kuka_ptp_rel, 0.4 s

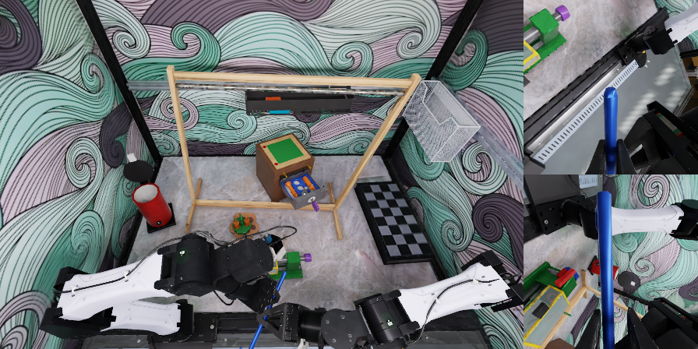R joints 103 62 49 -9 24 -90, -19 62 276, 20 91 -35, -10 38 92, 21. L joints -80 63 78 -69 7 -49, 21 42 287, -3 -59 -81, -55 -67 51, 9. Camera -128 68 888, 65 0 -76, -1 -100 0

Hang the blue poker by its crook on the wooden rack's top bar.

R: PTP_REL {A1 -0.15, A2 -0.03, A3 0.08, A4 -0.68, A5 -0.30, A6 -0.11}
R: GRIP(0.0)
L: PTP_REL {A1 0.09, A2 0.07, A3 0.11, A4 -0.06, A5 0.34, A6 0.20}
L: GRIP(0.0)
